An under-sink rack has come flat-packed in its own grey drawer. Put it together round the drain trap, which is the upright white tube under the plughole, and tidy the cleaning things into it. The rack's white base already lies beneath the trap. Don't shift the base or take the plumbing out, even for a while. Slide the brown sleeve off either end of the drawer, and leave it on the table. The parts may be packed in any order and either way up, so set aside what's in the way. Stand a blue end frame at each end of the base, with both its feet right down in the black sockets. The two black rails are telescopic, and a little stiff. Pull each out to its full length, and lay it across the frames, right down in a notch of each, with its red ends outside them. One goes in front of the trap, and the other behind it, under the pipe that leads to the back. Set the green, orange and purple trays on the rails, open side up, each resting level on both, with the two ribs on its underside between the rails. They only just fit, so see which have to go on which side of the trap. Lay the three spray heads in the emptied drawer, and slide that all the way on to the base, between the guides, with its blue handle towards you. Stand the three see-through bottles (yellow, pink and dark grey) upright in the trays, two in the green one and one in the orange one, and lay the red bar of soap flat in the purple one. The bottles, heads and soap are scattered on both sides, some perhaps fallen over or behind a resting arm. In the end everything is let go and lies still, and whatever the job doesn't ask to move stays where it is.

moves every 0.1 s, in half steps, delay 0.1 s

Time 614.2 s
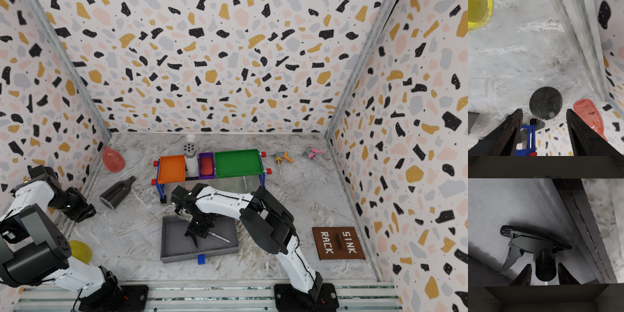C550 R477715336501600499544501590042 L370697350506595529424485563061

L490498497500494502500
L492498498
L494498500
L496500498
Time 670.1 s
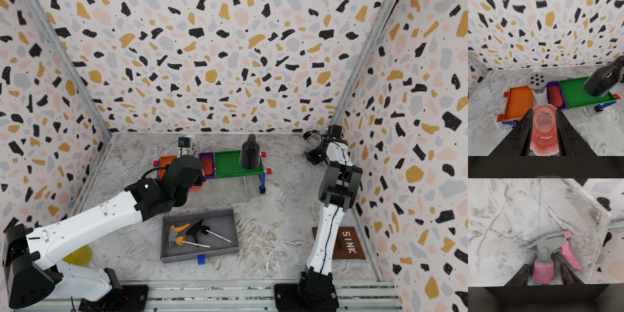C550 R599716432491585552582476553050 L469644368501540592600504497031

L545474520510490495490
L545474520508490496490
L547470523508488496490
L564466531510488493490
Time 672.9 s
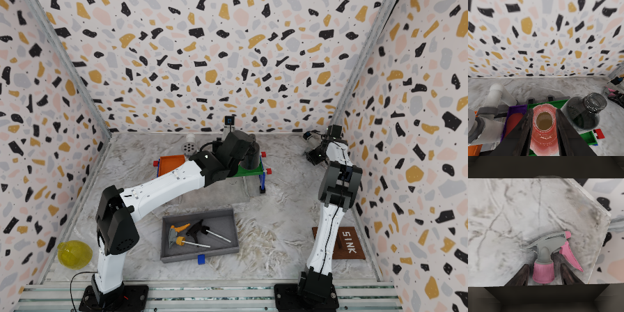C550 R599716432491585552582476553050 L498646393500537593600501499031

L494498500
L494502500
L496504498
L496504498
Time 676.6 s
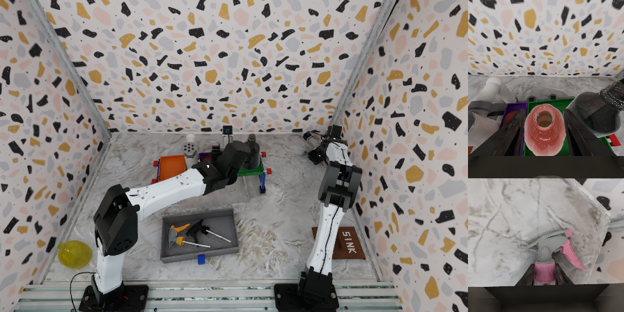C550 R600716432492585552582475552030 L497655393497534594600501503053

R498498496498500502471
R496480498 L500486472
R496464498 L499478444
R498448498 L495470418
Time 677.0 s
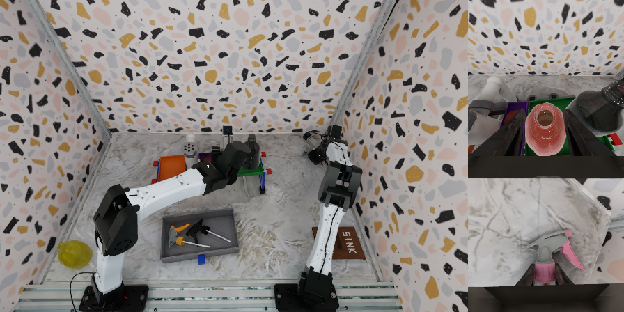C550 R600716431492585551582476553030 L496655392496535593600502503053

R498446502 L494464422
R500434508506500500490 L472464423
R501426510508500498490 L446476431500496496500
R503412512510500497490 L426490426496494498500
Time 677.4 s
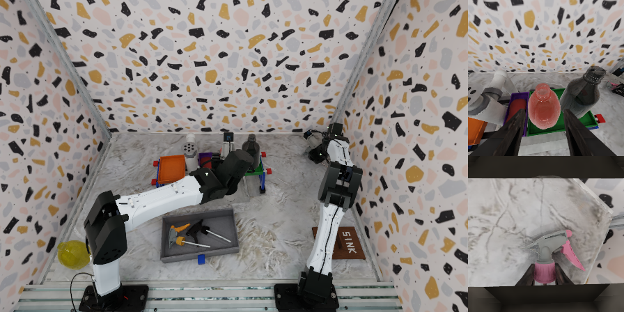C550 R599713430491587548582479553030 L496653381498536593600502501053

R503418514510500497490 L443486443496494496500
R501432514510500497490 L441490447496496496500
R501450510508500500490 L435502446494496496500
R498462508508500500490 L422514438492496498500
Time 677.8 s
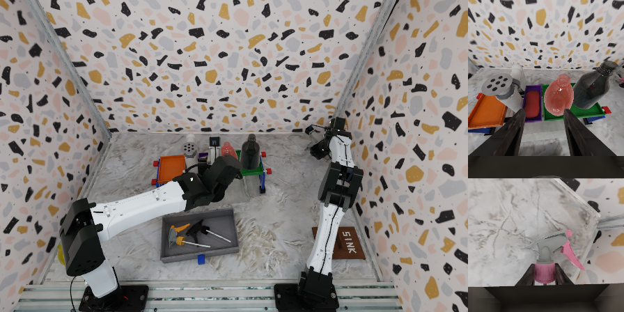C550 R600707431491587549582478553030 L486651374496538592600501504053

R499464510508500500490 L439506449494498498500
R501462514510500499490 L439504451494498496500
R501462514510500497490 L435510449492498496500
R501468512510500499490 L423518442490498499500
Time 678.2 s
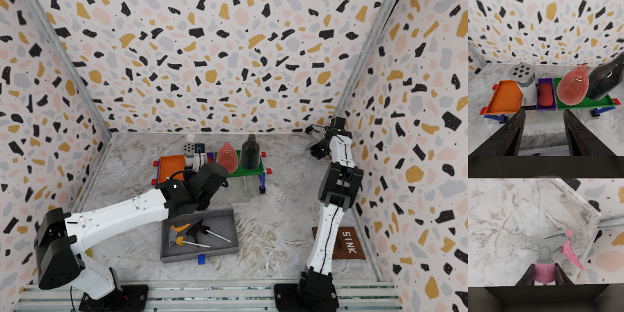C550 R600706430491587549582478553030 L476652367494541591600501506053

R498476508506500500490 L439514451492500496500
R498478506 L441514453492502496500
R498480506 L439520451490502497500
R498482504 L427526444488500499500
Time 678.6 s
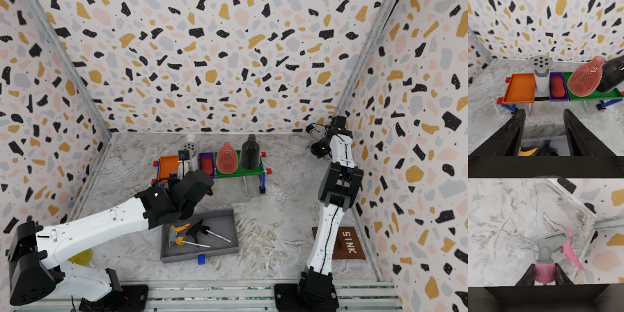C550 R600705431492586550582478553030 L466653360493544590600501507053

R498484504 L439520455490500499500
R498484504 L436520457488498499500
R498484504 L431526456488498499500
R498484504 L419532446486498501500
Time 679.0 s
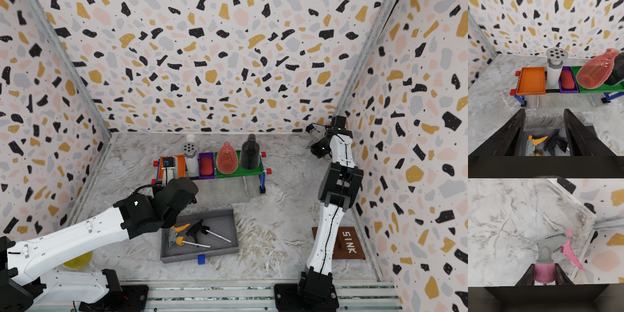C550 R600705431492586550582478552030 L456654354493547588600500508053

R498486504 L435526453488500501500
R498488502 L435526455488500501507
R498494502 L433532454486500501507
L421538446484500503500
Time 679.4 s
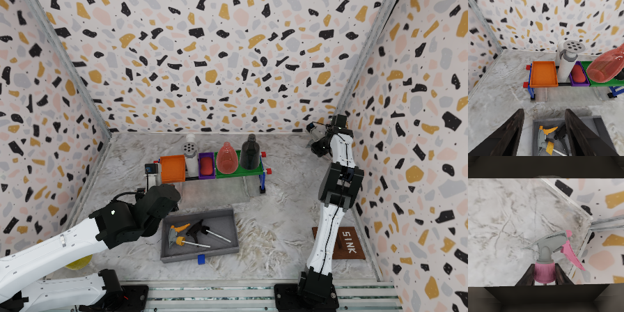C550 R600703432492585551582476552030 L446656348492550586600499509058

R498506498 L437530455486500501500
R498506498 L437530455486500501500
R498506498 L435536453484500503500
R500506498 L425542444482500503500
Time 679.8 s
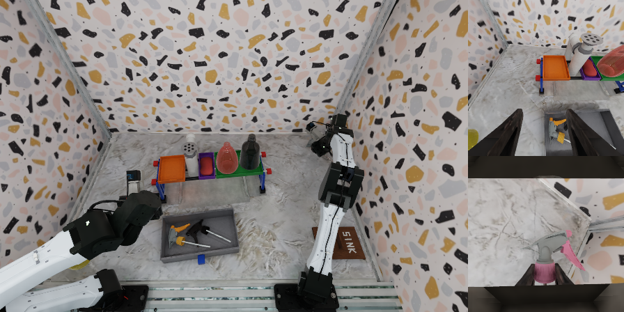C550 R600702432492585552582476552030 L435657342492554584599498511060

R500506498 L439534453486502503500
R500506498 L439536453484502505500
R500506498 L437538451482504507500
R500506498 L429542446480504507500
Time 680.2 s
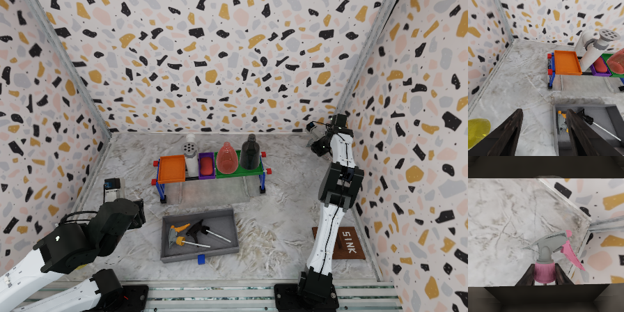C550 R600702432492585552582476552030 L424658335491556582599495514060

R500506498 L445538455484506507500
R500506498 L449538453484508507500
R500506498 L449542453480510507500
R500506498 L439540445480510505500
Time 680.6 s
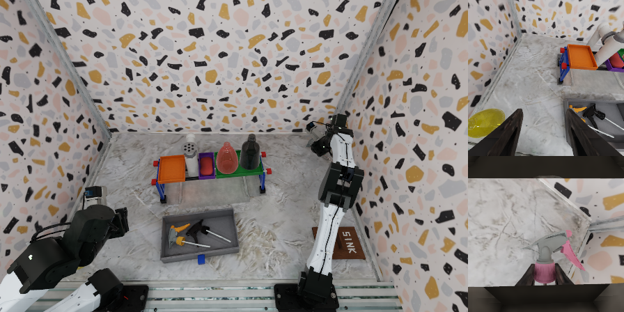C550 R600702432492585552582476552030 L413660329487559579598496518060

R500506498 L460534456484514505500
R500506498 L478534459484526503500
R500506498 L496540466482538501500
R500506498 L499528476490536501500
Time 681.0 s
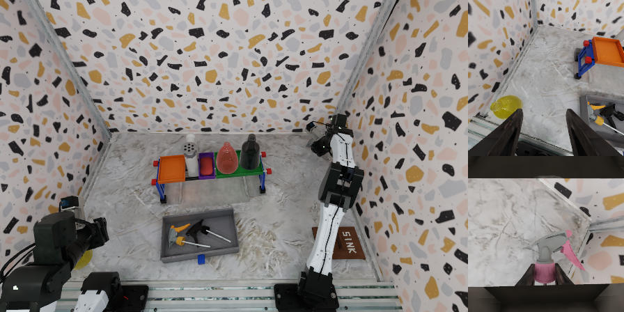C550 R600702432492585552582476552030 L397664320475566571594500533060

R500506498 L513518485498552500500
R500506498 L536506508506566498500
R500506498 L510498499508554500500
R500506498 L494494492510550503500
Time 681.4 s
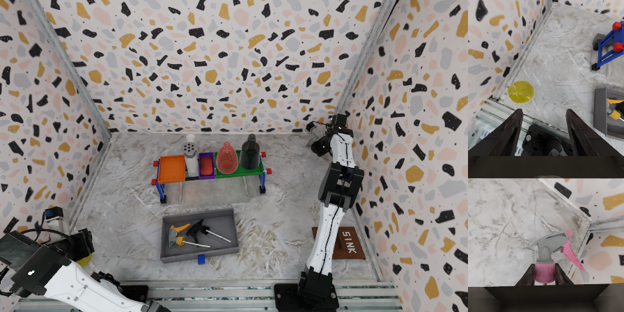C550 R600702432492585552582476552030 L389669312476574562593499536060

R500506498 L479494487510542507500
R500506498 L488494495513538509500
R500506498 L480494493511532511500
R500504498 L467492490507524512500
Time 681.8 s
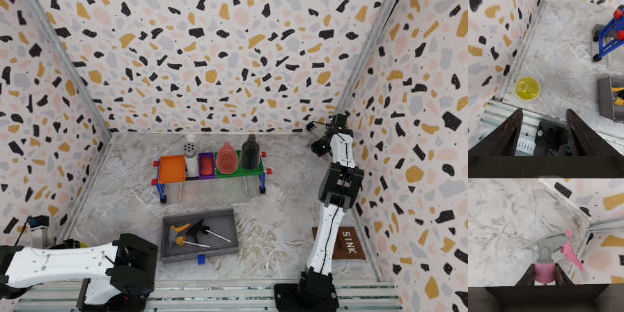C550 R600702432492585552582476552030 L383671307486576563597497526060

L453494483507514510500
L455498484504510508500
L462506494504508508500
L470510502502506508500
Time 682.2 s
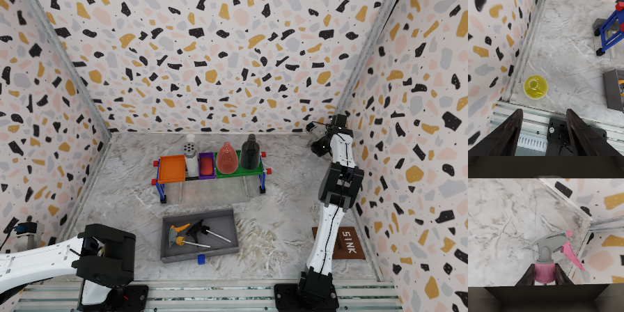C550 R600703432492585552582476552030 L375673303489577563598497520060

L474512505502506508500
L480514507502504506500
L485514511
L491516513
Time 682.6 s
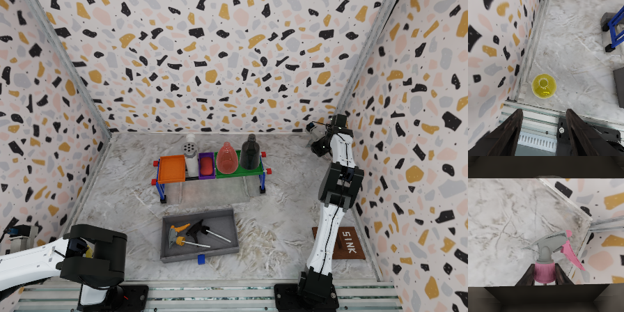C550 R600703432492585552582476552030 L370674302486577562598502519060

L495516512506502496500
L497518512506500494500
L497516512506500494500
L503514512506500494500
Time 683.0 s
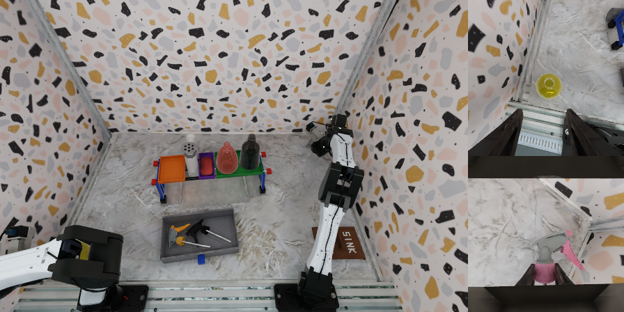C550 R600703432492585552582476552030 L367676301486578561598503519060

L507512512506500494500
L511508513506502494500
L515508513508502494500
L515506515508502492500
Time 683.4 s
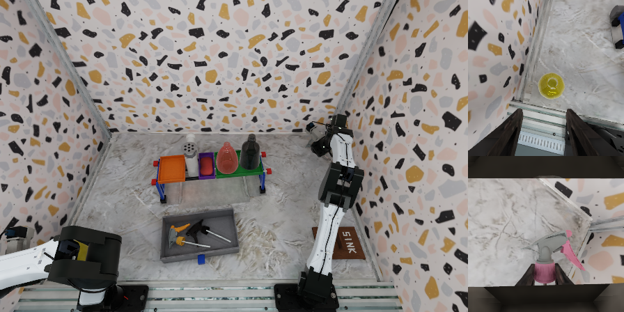C550 R600703432492585552582476552030 L365677301485578561598504519060

L515506513508502492500
L513502513508502494500
L511500511508500496500
L509498510506500498500
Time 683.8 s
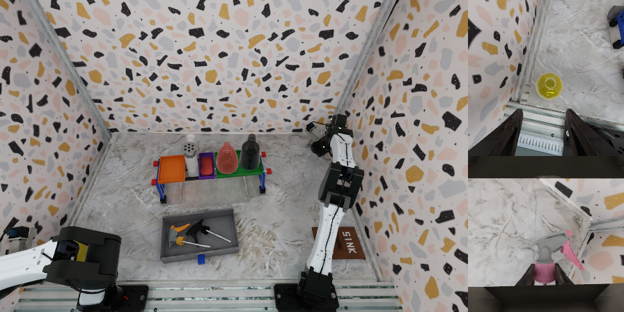C550 R600703432492585552582476552030 L366678302487578561598502519060

L506496508
L504494506
L502494504
L502496502
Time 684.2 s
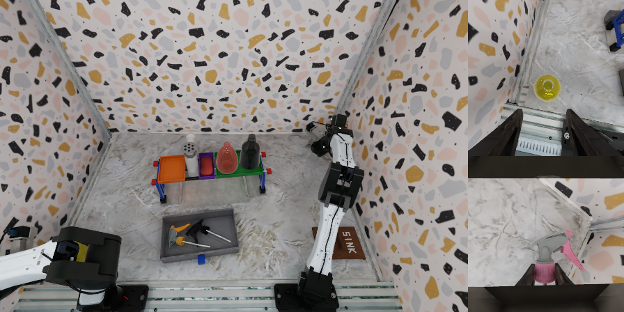C550 R600703432492585552582476552030 L367678303488577563598500519060

hold
hold
hold
hold
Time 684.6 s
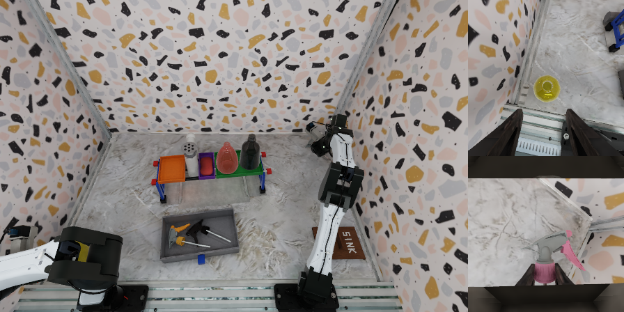C550 R600703432492585552582476552030 L367678303488576563598500519060

hold
R481492479500490500490 L499512512
R460482458500482500490 L501524522
R443464443502474500490 L500534532
R457434474514478497490 L491524521
R453412487522474495490 L481524519500494504500
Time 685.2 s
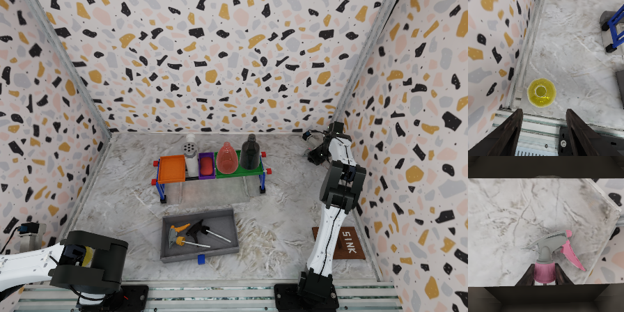C550 R594708422486589543579484559030 L370681307491576564599498516060

R449418481522472495490 L477528519498494504500
R440434457514468497490 L479534525498496504500
R452446471512474497490 L479524517498494506500
R450444473514474499490 L472520510496492508500
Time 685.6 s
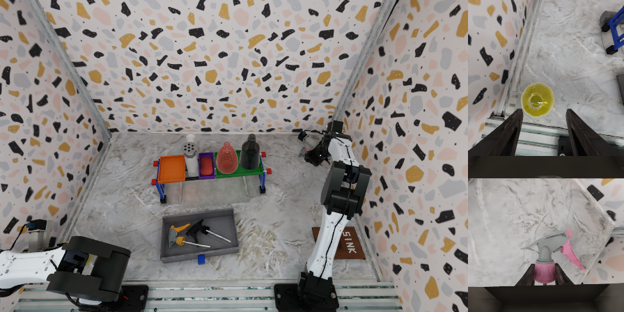C550 R587700416481588545571481567030 L371686312493576565599495516060

R448446465512472499490 L472518510496492508500
R437446447510468499490 L475524511496496508500
R448448465510474499490 L476520505494496508500
R446446461510472499490 L476518503494496508500
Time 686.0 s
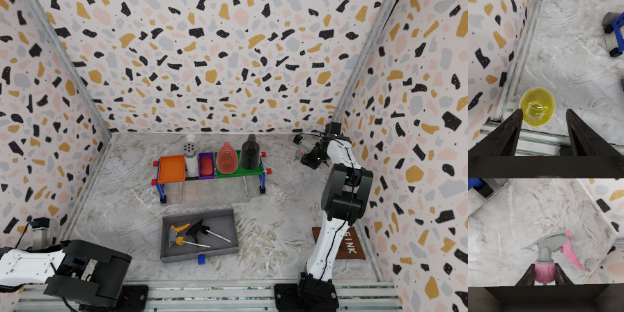C550 R580696409476587544563480575030 L370688314492575566598495517060

R443450455508472500490 L476518505494496508500
R435456440504468500490 L478522507494496506500
R447458455504474500490 L478518503492496506500
R447456455506474502490 L476512497492494508500
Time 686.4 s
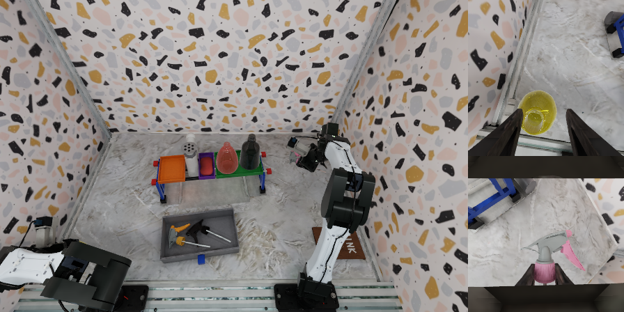C550 R572691402471586542553478582030 L370690316492575566598496517060

R445460447506472502490 L478510493492494508500
R436460431502470502490 L479510491494496506500
R447462449504474502490 L482508493494498506500
R445458451504474502490 L482508493494498506500
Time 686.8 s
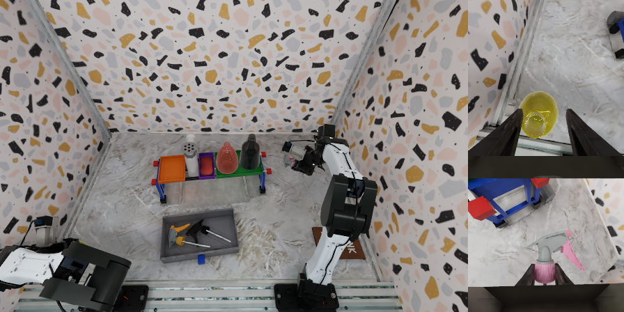C550 R565687394466586538543478588030 L369691317491575566598496518060

R443462445502472502490 L486506495494498506500
R434464432500470502490 L490504495496498504500
R447466445502476502490 L494502496
R447464443502474504490
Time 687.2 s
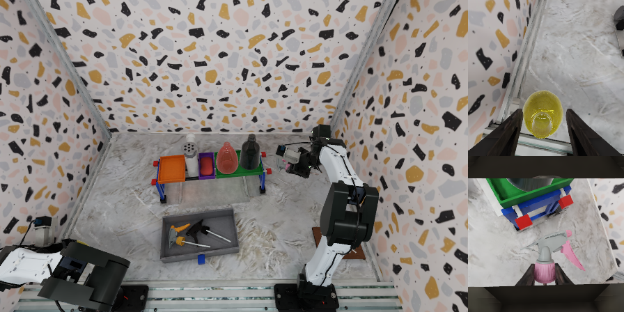C550 R557683387461586534531477592030 L367691316488576564598499519060

R447466441502474504490
R436466429500470502490
R447470441500476502490
R447472443500474502490
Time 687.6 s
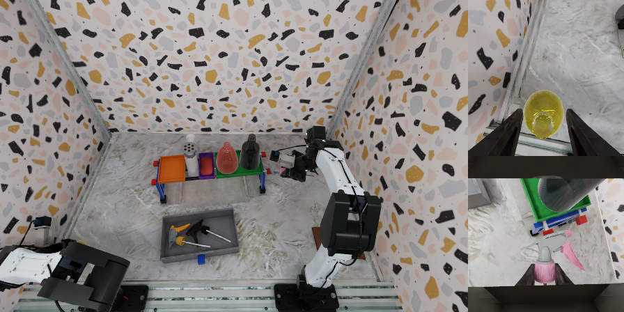C550 R549679379457585530520476595030 L367692316488576564598500519060

R445478439498472504490
R432482428498468502490
R445484441498476504490
R443486443500476504490
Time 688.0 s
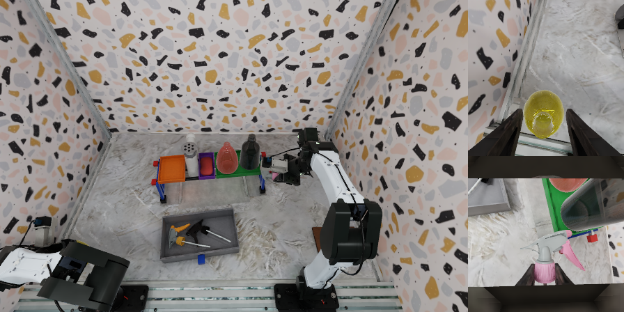C550 R540677372454585524507476597030 L367692316488576564598500519060

R441494445500474504490
R428502438498470502490
R443498451500476502490
R445500455500478504490
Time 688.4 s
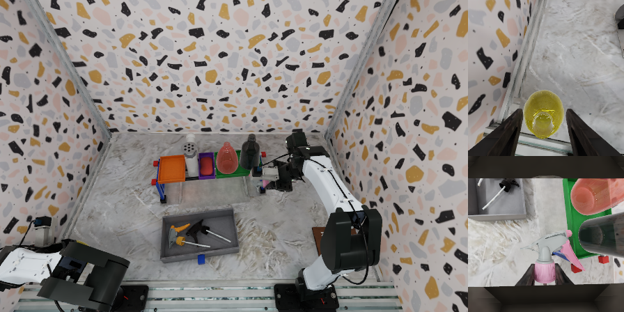C550 R531677364451585517494477597030 L367692316488576564598500519060

R443504453502476504490
R431510448502472504490
R444504459502478504490
R444502465504480504490
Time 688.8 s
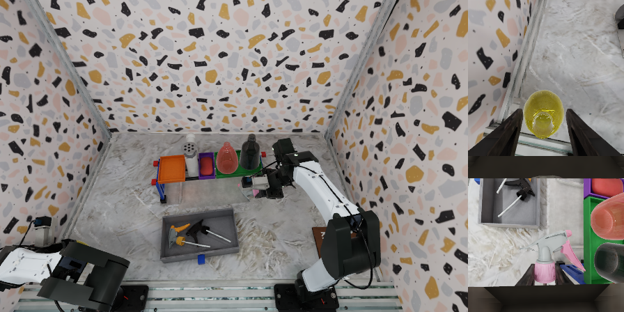C550 R522680356449586509481479596030 L367692316488576564598500519060

R440504463504478504490
R429510454504474504490
R446506463502480504490
R448506467502482504490
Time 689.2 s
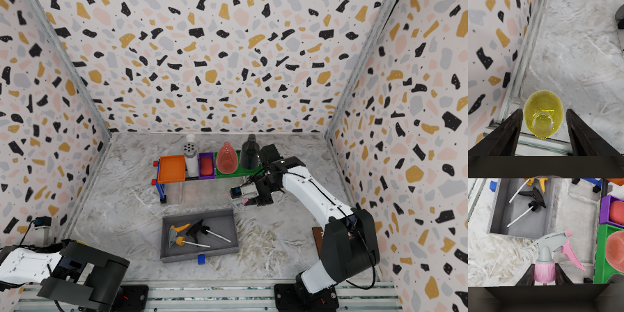C550 R512683350448585503468478592030 L367692316488576564598499519060

R444506465502482504490
R429514456500476504490
R446512463500482502490
R448516467498484502490
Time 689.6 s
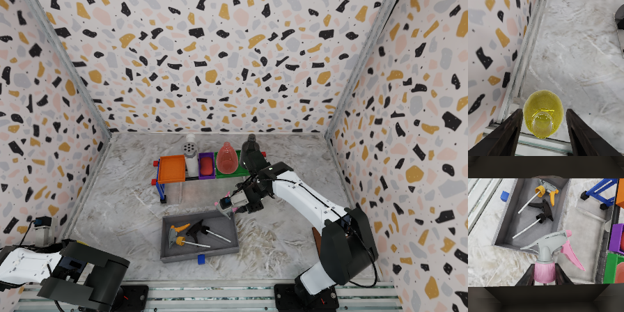C550 R503684344447585498457476587030 L367692316488576563598499519060

R444522465498482502490
R432528458496476500490
R446524465496482500490
R446524469496482500490
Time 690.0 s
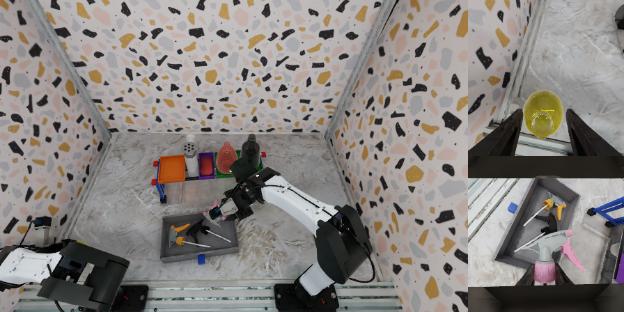C550 R494687338448585491447476581030 L367692316488576563598499519060

R444518469498480502490
R440520465498478502490
R446514471498480502490
R455512484500486504490
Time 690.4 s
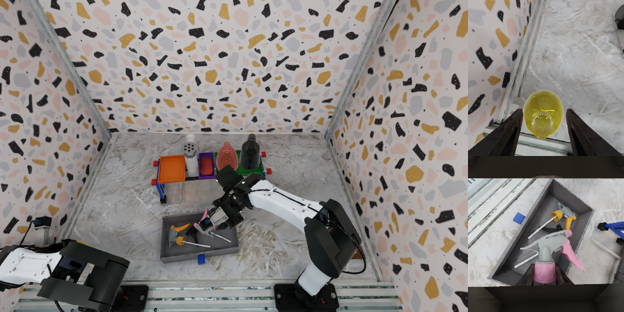C550 R487692331450585484438478575030 L367692316488576563598499519060

R462510492502490506490
R466512492502492506490
R471514492500494504490
R477516491
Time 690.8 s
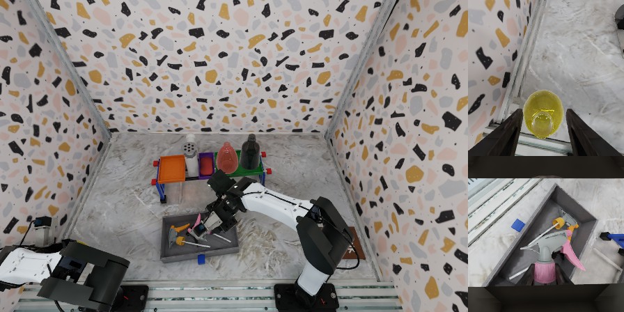C550 R482694330450585483435476572030 L367692316488576563598499519060

R483520491498496500490
R485520489
R487522489
R487522489496498498490
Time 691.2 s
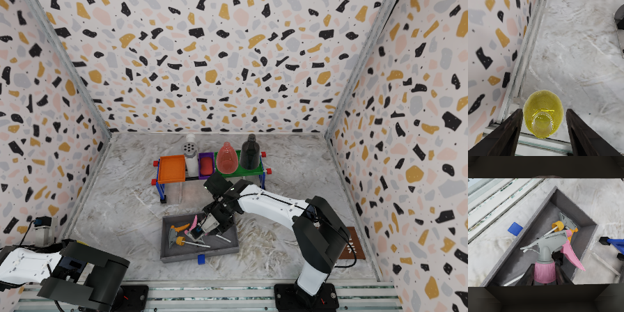C550 R479696329449584482433475570030 L367692316489576564598499519060

R492518492
R494514494
R496510496
R498510494
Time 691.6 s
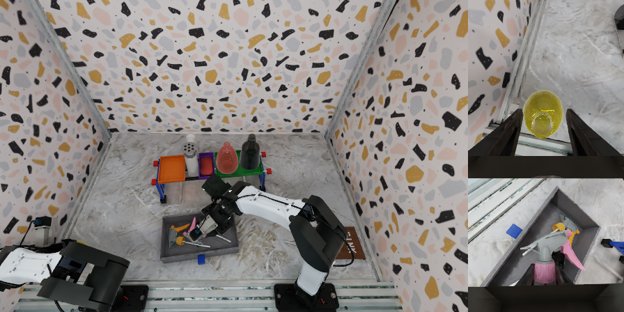C550 R478697328450584482433475570030 L367692316489576564598499519060

R498510494
R498510494
R500508494
R500504496
hold
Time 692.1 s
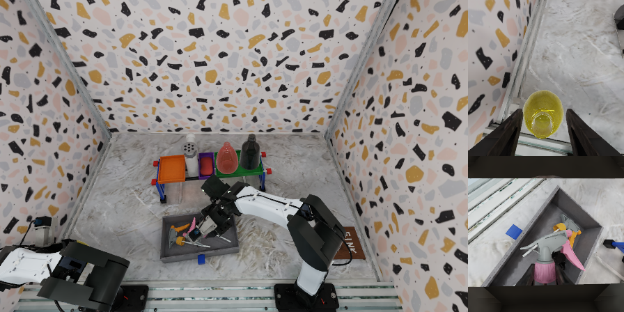C550 R478698328450585481433476570030 L367692316489576564598499519060

hold
hold
R496526496 L500500500500500500460
R494554494500498500490 L500500500500500500460
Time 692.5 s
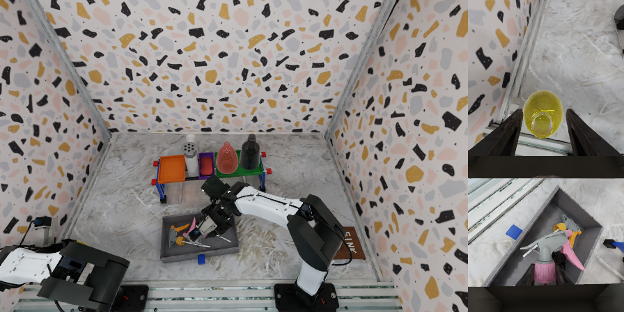C550 R478698328450585481433476570030 L367692316489576564598499519051

R494568496 L500500500500500500473
R494566502 L500504496496500500487
R489546511504500506490 L500504496496500500488
R489538511504500506490 L500504496496500500489
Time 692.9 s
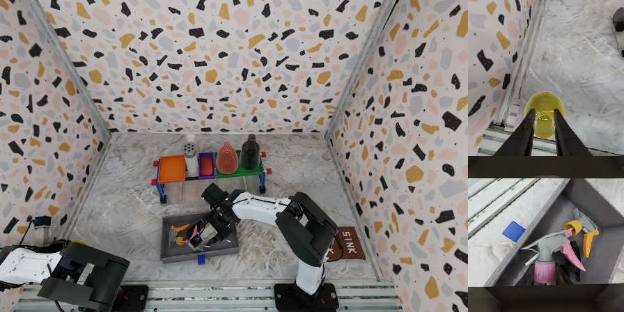C550 R478709326453585479432480570030 L367691317489575565598499518026

R489522511504500506490 L500486496496498500489
R494512508 L500472496
R500510506 L498460496
R504508506 L494462496
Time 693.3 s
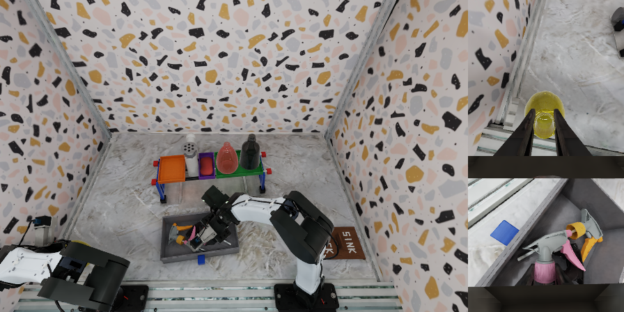C550 R477712327449584479432476570030 L368690316490576564598498519026

R504508506502500498514 L494462498
R504508504502500498513 L496464500
R506508504502500498511 L494462500
R504504506 L490460501500500508490
